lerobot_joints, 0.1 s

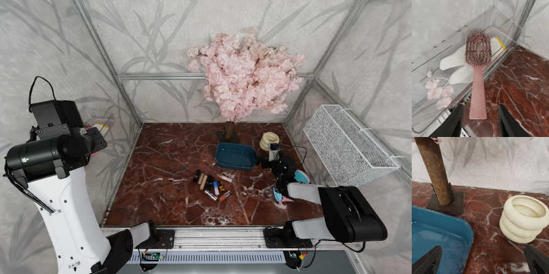R joints 2 85 21 47 -5 -4, 390 -271 126, 95 13 -28, 15 -99 4, 95. L joints 21 75 117 -85 -20 -11, 225 446 433, 54 56 -63, 67 -74 -9, 47. Camera -54 58 797, 64 0 -77, 0 -100 0
{"right_j1.pos": 2.4, "right_j2.pos": 85.1, "right_j3.pos": 21.3, "right_j4.pos": 47.2, "right_j5.pos": -4.9, "right_j6.pos": -3.9, "right_grip.pos": 99, "left_j1.pos": 20.5, "left_j2.pos": 74.5, "left_j3.pos": 117.0, "left_j4.pos": -85.0, "left_j5.pos": -20.3, "left_j6.pos": -10.6, "left_grip.pos": 49}

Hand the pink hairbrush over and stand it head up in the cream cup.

{"right_j1.pos": 2.4, "right_j2.pos": 85.1, "right_j3.pos": 21.3, "right_j4.pos": 47.2, "right_j5.pos": -4.9, "right_j6.pos": -3.9, "right_grip.pos": 99, "left_j1.pos": 21.9, "left_j2.pos": 74.2, "left_j3.pos": 118.4, "left_j4.pos": -87.7, "left_j5.pos": -18.8, "left_j6.pos": -10.9, "left_grip.pos": 48}
